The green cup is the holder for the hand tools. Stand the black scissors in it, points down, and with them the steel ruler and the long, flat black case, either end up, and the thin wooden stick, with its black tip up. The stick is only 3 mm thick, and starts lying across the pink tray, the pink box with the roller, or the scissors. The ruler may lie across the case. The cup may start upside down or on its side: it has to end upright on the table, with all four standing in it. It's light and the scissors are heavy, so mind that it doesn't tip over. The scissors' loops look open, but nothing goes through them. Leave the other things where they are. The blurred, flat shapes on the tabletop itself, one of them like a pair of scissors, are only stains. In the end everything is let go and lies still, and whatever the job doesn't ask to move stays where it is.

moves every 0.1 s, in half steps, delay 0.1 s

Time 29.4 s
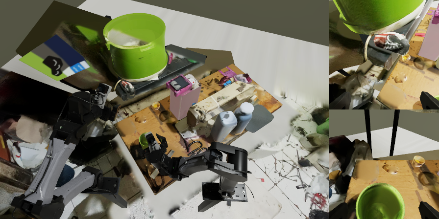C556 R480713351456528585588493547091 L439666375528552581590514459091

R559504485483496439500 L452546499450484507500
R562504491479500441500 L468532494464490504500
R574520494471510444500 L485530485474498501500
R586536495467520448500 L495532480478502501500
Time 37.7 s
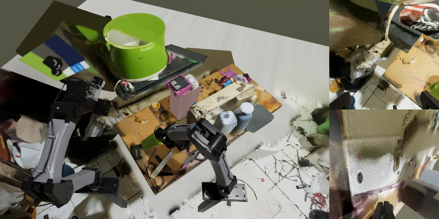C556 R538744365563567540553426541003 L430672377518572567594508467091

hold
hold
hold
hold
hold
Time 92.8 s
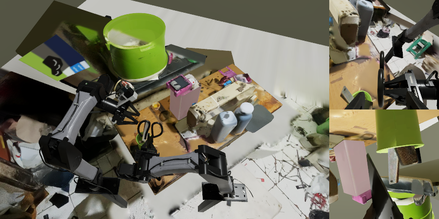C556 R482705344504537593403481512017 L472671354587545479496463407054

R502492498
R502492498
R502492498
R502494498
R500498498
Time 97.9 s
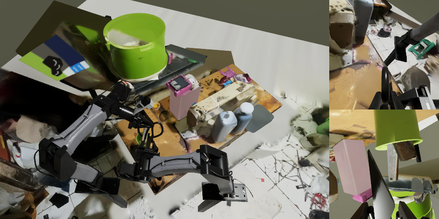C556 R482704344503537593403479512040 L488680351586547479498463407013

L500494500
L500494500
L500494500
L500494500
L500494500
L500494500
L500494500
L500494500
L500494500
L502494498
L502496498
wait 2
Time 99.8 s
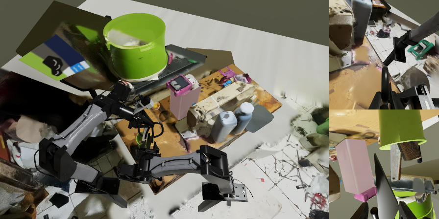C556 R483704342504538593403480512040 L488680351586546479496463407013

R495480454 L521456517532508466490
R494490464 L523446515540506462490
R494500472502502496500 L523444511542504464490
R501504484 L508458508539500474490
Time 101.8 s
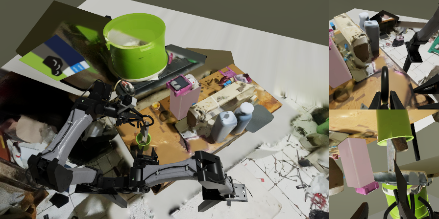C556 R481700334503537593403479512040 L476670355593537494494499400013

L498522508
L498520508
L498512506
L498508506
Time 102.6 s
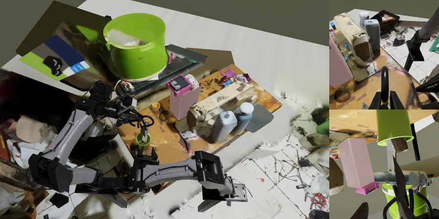C556 R481700334503537593403479512040 L476672355593537494494500400013

L500504502
hold
hold
hold
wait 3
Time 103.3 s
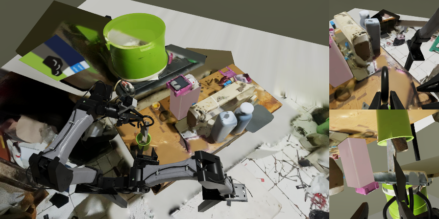C556 R481700334503537593403479512040 L476673356593538495494500400013

L500508502502500500490
L500516506506500500490
L498538508508500500490
L499554510510500497490
L498568508512500497490
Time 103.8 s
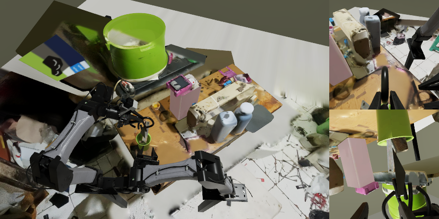C556 R481700334503537593403479512040 L476678356592538494494499400013

L501570510514500497490
L500566508516502495490
L503564510518502495490
L502558508516502495490
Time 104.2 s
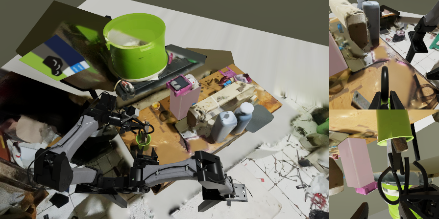C556 R481700334503537593403479512040 L476693356592539494495497400013

L502556508514502495490
L502542508510502495490
L502534506508500498490
L502520504506500498490
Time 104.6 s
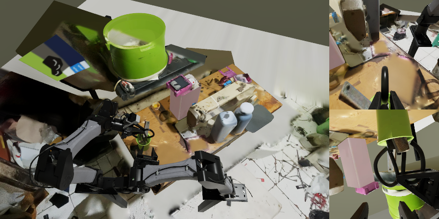C556 R481700334503537593403479512040 L476703355592539494494498400013

L502512502
L502506502
L500504502
hold
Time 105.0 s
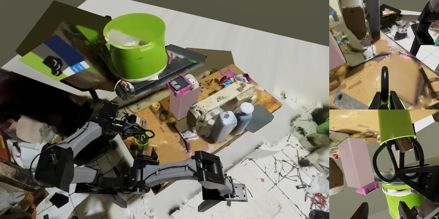C556 R481700334503537593403479512040 L476705356592538495494501400013

hold
hold
L500502500498500500522
L500502498498500500522
L500502498498500500518
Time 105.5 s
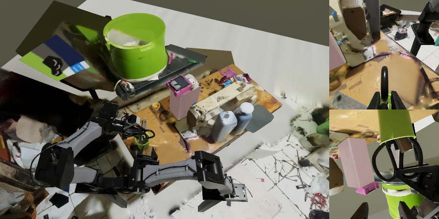C556 R481700334503537593403479512040 L476705356592538495494501400025

hold
hold
hold
hold
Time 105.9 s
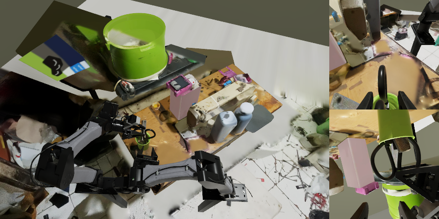C556 R481700334503537593403479512040 L476705356592538495494501400034

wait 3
L492498492496504500500
L483496485494506502500
L463478482494506502500
L451456483496508500500
L441428485498508496500
L439416477496510496500
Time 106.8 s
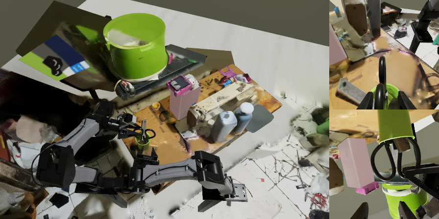C556 R481700334503537593403479512040 L470703357592540496495500400034

L442406473494508496500
L446396473494508494500
L461410480496506494500
L473426487498504494500
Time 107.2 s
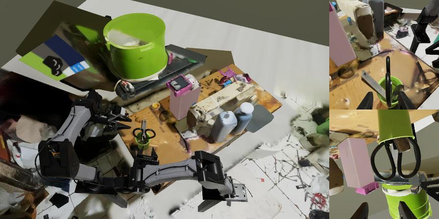C556 R481700334503537593403479512040 L460690360591540497496503400034

L491454480494504494500
L499468480494504494500
L501478480492504494500
L501478484494502496500
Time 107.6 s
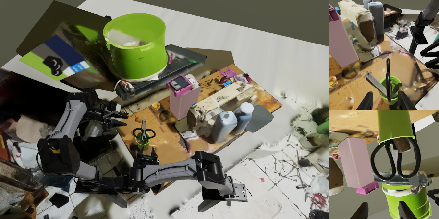C556 R481700334503537593403479512040 L457685359592540496495504400034

L501478488496502496500
L501478490
L501482490
L501488490494500496500
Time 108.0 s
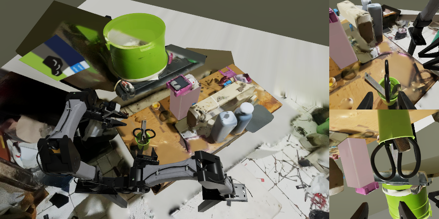C556 R481700334503537593403479512040 L457684359592539495494503400034

L502494494
L500496498
hold
hold
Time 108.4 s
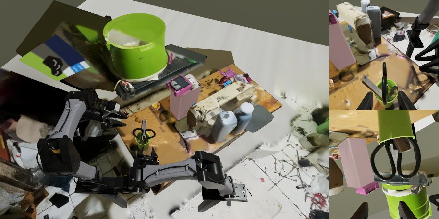C556 R481700334503537593403479512040 L457682358592538495494501400034

hold
hold
hold
hold
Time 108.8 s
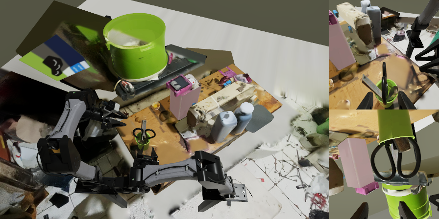C556 R481700334503537593403479512040 L457682358592538494494501400034

hold
hold
hold
hold
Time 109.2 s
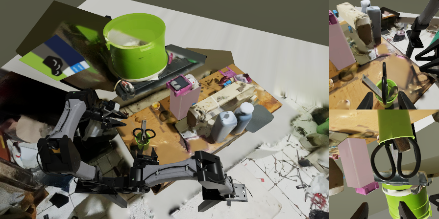C556 R481700334503537593403479512040 L457682358592538494494501400034

hold
hold
hold
hold
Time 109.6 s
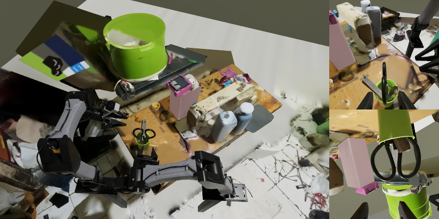C556 R481700334503537593403479512040 L457682358592538494494501400034

done
